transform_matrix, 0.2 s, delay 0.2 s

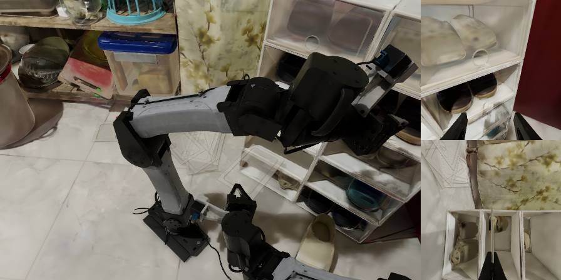R 130 201 184, 76 64 -15, 17 3 98, 2. L 247 9 483, 87 -46 -17, -47 -88 0, 55. Camera -196 5 786, 50 45 -74, 67 -74 0
right matrix: -0.630 0.175 0.756 0.130 0.771 0.030 0.636 0.201 0.088 0.984 -0.154 0.184; gripper: 0.002
left matrix: 0.153 -0.468 0.870 0.247 -0.080 -0.884 -0.461 0.009 0.985 0.001 -0.173 0.483; gripper: 0.055

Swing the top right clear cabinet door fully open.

right matrix: -0.630 0.174 0.757 0.130 0.772 0.030 0.635 0.201 0.088 0.984 -0.153 0.184; gripper: 0.000
left matrix: 0.040 -0.495 0.868 0.259 -0.019 -0.869 -0.495 -0.007 0.999 0.003 -0.044 0.512; gripper: 0.054
